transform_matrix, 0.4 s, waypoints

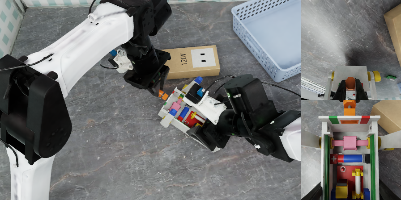R 288 -41 57, 34 62 -71, 87 -49 -1, 72. L 348 63 111, -14 -20 -97, 86 -50 -2, 15. Camera -1 5 713, 47 11 -88, 6 -99 -9
right matrix: 0.355 0.869 0.344 0.288 0.613 -0.494 0.616 -0.041 0.706 -0.008 -0.708 0.057; gripper: 0.072
left matrix: 0.485 0.864 -0.137 0.348 0.841 -0.503 -0.199 0.063 -0.241 -0.019 -0.970 0.111; gripper: 0.015

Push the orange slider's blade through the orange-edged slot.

right matrix: 0.352 0.870 0.346 0.288 0.609 -0.493 0.621 -0.041 0.711 -0.008 -0.703 0.057; gripper: 0.062
left matrix: 0.480 0.867 -0.137 0.347 0.844 -0.498 -0.200 0.062 -0.241 -0.019 -0.970 0.112; gripper: 0.000
